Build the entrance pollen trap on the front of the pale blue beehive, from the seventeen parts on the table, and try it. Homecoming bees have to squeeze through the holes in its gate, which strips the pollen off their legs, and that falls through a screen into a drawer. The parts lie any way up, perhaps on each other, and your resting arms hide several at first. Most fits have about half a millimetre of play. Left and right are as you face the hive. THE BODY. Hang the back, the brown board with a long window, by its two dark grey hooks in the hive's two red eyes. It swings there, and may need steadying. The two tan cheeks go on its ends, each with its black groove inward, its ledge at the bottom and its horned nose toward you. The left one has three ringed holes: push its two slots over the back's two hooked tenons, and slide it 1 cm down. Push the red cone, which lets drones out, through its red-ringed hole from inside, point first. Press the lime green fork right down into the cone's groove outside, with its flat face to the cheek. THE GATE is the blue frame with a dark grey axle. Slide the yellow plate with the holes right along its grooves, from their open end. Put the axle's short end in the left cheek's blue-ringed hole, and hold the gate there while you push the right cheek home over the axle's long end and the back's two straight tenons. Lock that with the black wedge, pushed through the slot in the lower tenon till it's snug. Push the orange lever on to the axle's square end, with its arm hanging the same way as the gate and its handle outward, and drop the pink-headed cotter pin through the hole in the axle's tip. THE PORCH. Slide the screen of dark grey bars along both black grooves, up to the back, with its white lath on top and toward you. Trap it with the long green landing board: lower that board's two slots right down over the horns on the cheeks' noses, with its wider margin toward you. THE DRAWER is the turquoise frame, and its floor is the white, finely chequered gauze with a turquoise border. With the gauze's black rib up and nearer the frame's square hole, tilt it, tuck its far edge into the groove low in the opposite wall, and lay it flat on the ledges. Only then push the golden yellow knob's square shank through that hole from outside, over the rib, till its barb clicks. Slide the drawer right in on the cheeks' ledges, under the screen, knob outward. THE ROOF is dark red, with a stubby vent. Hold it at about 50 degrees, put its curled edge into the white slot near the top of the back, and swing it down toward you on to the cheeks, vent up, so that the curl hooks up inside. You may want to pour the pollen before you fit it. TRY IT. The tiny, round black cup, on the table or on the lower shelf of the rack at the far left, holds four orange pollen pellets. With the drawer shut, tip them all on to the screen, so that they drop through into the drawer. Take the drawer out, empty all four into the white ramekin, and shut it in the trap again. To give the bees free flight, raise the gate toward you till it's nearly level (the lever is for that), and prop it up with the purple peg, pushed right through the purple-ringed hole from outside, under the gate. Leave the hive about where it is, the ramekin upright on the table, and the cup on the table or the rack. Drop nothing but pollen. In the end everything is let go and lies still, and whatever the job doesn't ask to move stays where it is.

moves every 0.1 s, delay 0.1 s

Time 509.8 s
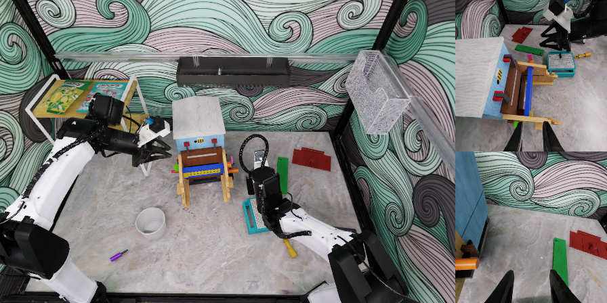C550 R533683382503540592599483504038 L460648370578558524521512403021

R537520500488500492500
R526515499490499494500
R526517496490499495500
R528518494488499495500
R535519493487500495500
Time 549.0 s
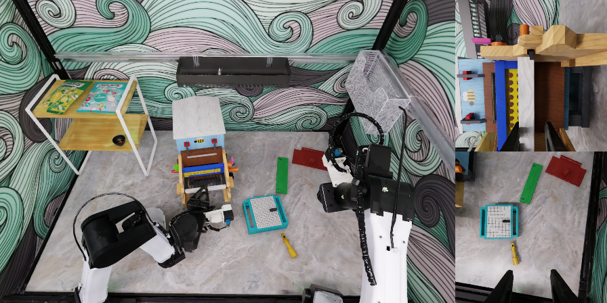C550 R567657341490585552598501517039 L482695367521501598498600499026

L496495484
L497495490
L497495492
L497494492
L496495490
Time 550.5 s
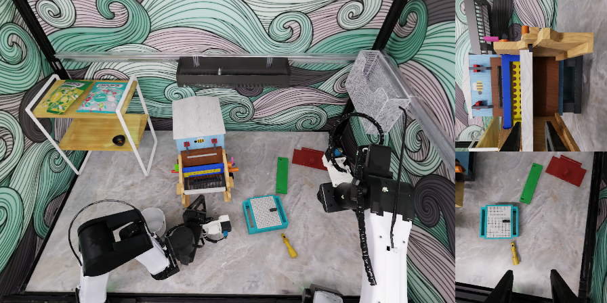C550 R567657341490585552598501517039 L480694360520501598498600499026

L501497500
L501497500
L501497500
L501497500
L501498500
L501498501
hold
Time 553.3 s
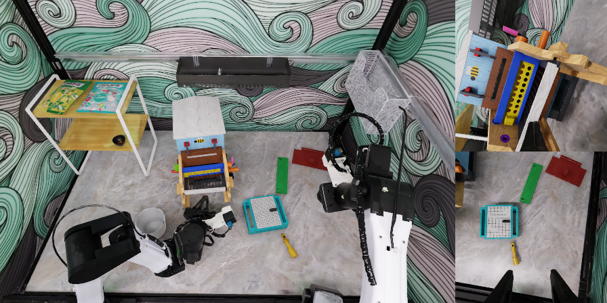C550 R567657341490585552598501517039 L484692360515506599532594489000

L499505502
L499504502
hold
hold
hold
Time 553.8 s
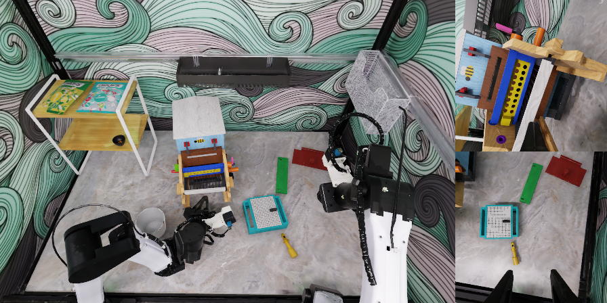C550 R567657341490585552598501517039 L483693360515508599530595488000

hold
L500499501
L499499503
L499499505
L498500507
L499500507
L499501506
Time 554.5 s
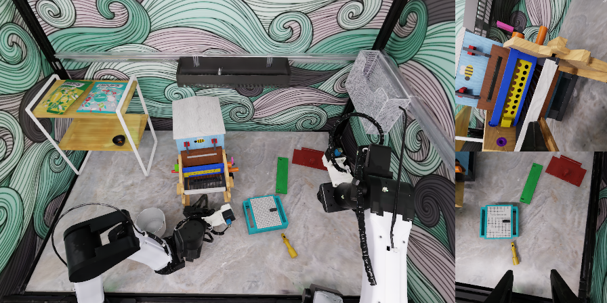C550 R567657341490585552598501517039 L483693362515508599531594488000

L500501506
L500502506
L501502506
L500503506
L500504506
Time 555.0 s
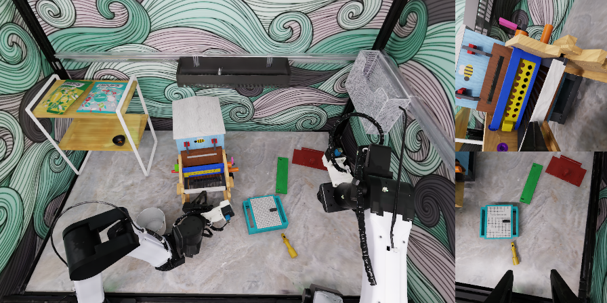C550 R567657341490585552598501517039 L482692365515507599532594488000

L500505506500500503500
L500506505500500503500
L499506505500500504500
L499507504500499504500
L499507504500499504500
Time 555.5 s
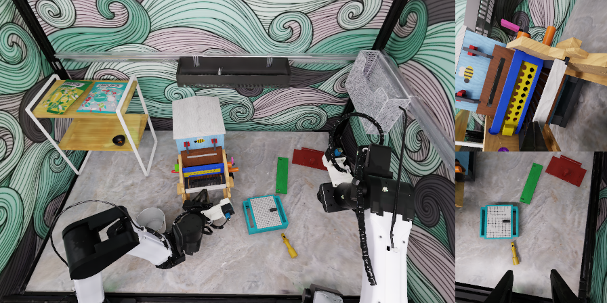C550 R567657341490585552598501517039 L483691366516507599533594488000

L499507504500499503500
L499507504500499503500
L498507504500499503500
L498507504499499503500
L499507504499500503500
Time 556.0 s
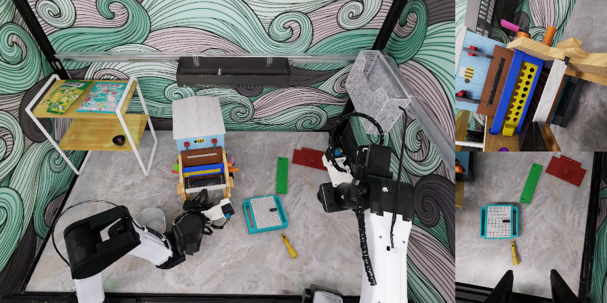C550 R567657341490585552598501517039 L483691366516506599532594489000

L499507504499500503500
L499507504499500503500
L499507504499500503500
L499507504499500503500
L499507504499500503500
L499507504499500503500
L499507500499500503500
L500507496499500503500
L500507492499499503500
L501507489499499503500
L501507487499500503500
L501507486499500503500
L499507487499499503500
L498507487499499503500
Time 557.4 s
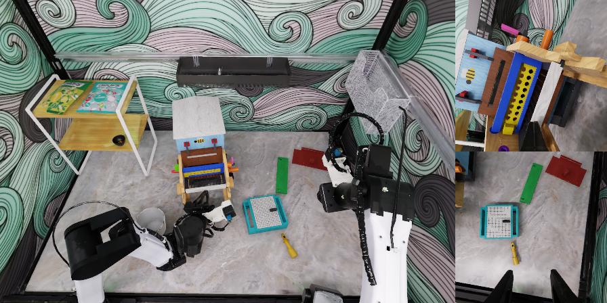C550 R567657341490585552598501517039 L484691364516506599532594489000

L497507486499499503500
L497507486499499503500
L496506489
L496505492
L495504493
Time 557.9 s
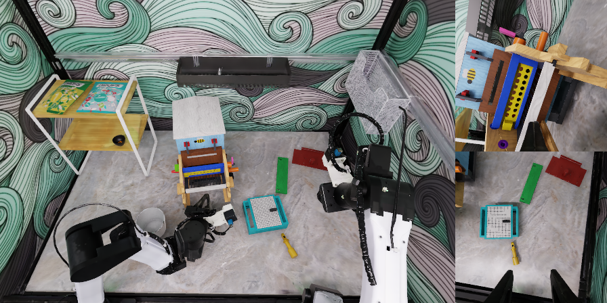C550 R567657341490585552598501517039 L484692362516506599531594489000

L496504493
L496504493
L497503495
L498500497
L499499499
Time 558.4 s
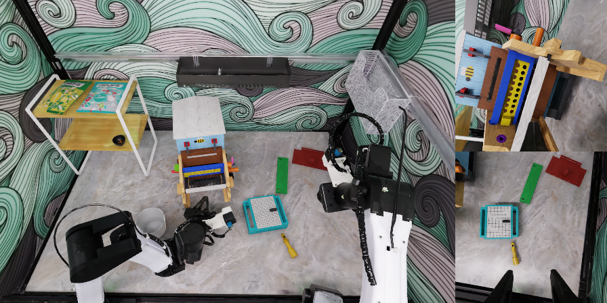C550 R567657341490585552598501517039 L483694360515508599529595488000

L500498499
hold
hold
hold
hold
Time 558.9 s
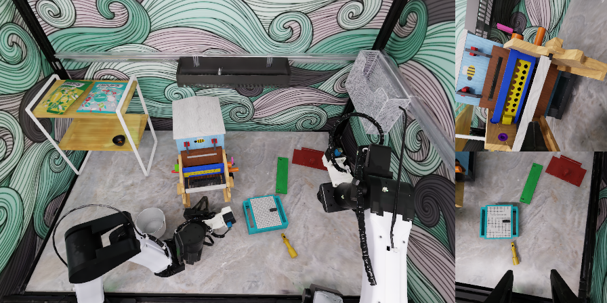C550 R567657341490585552598501517039 L483693360515507599530595489000

hold
R500505509500502501530
R501510519499503501530
R502518530498505501517
R502524537497506501500
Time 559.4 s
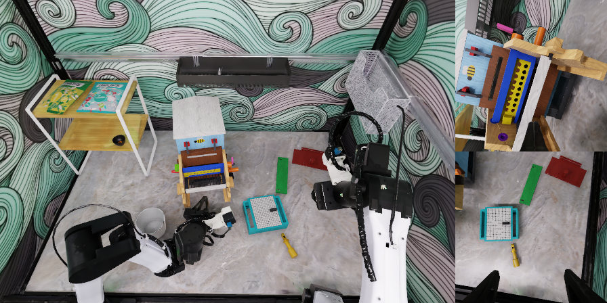C550 R567659345490586551599502516068 L483693360515507599530595489000

R503525538497508500500
R503525539498509499500
R502525539499509499500
R501526537499509498500
R499528536500509498500
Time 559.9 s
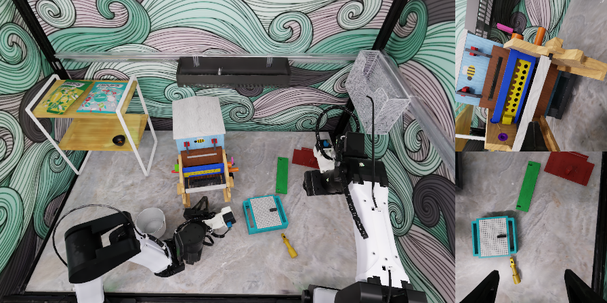C550 R566671359492589545599504509068 L483693360515507599530595489000

R498530535500509498500
R497530534500509498500
R496531533500510498500
R495533532501510498500
R494533530501510498500
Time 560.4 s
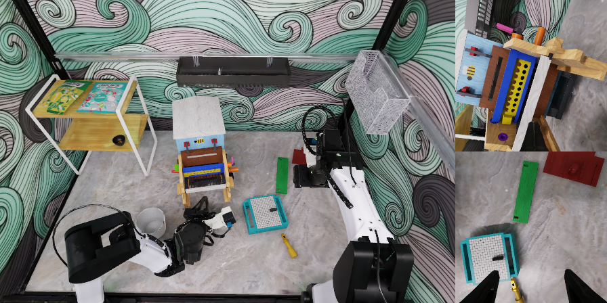C550 R563684370495590543600505502068 L483693360515507599530595489000

R494534528501510498500
R493535528501510498500
R492535525501510498500
R491537523501510497500
R491535520502509497500
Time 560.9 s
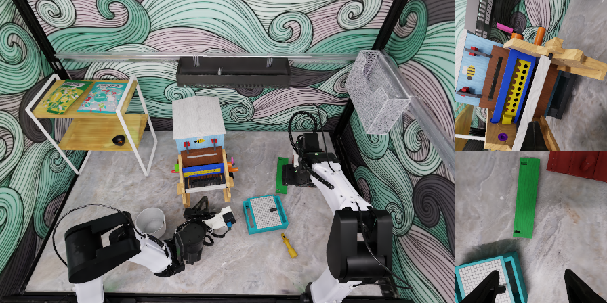C550 R558698380499591541600504493068 L483693360515507599530595489000

R492532518502509497500
R497520513502507498500
R499516511502506498500
R500515508502505497500
R499518506501505497500
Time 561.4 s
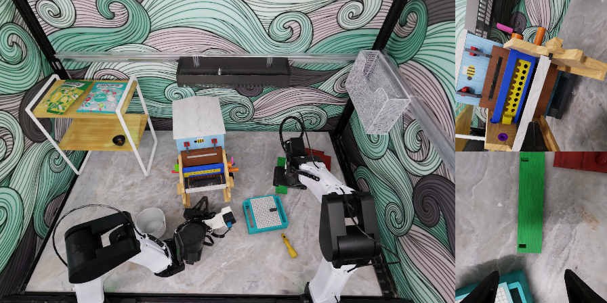C550 R555707385502591542599504487068 L483693360515507599530595489000

R498519504500504497500
R500515503500504497500
R502511504501503497500
R503511503500503497500
R504513503500502497500
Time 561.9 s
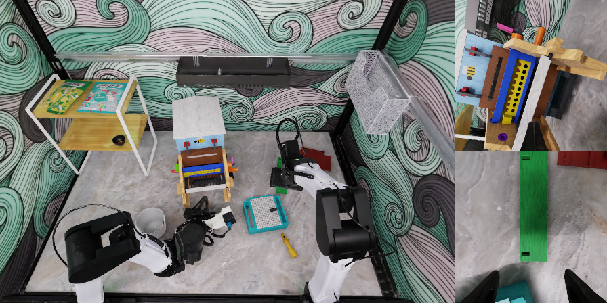C550 R553711386503591542599504484068 L483693360515507599530595489000

R504513501499502497500
R504512501499502497500
R504511501499502497500
R504509501500502497500
R504507500500501497500
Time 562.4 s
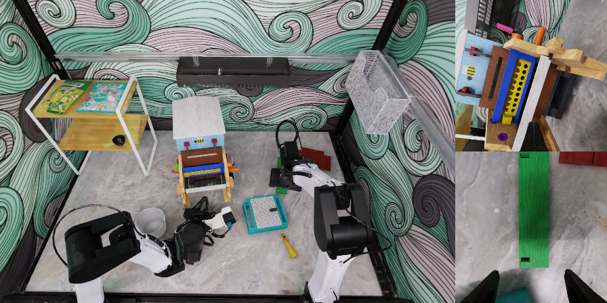C550 R553714387503591542599504484068 L483693360515507599530595489000

R504505499500501497500
R504505498499501497500
R504505498499501497500
R504505498499501497500
R504505498499501497500
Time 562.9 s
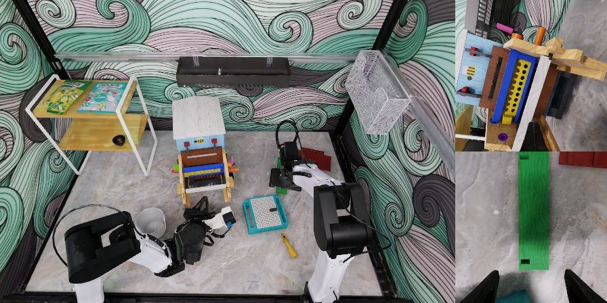C550 R554714387504590543599503484068 L483693360515507599530595489000

R502504498
R501502499
hold
hold
hold
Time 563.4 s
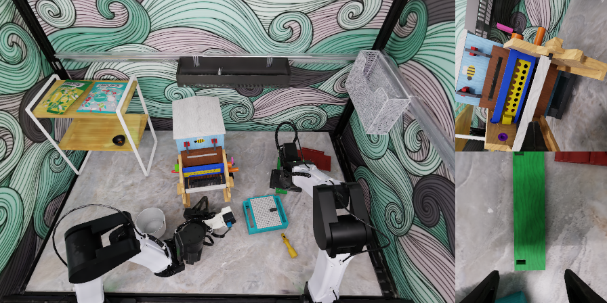C550 R554715387507591542599501483068 L483693360515507599530595489000

hold
R499505502
R499510505
R500515507
R500516508
R500513509
R500508508
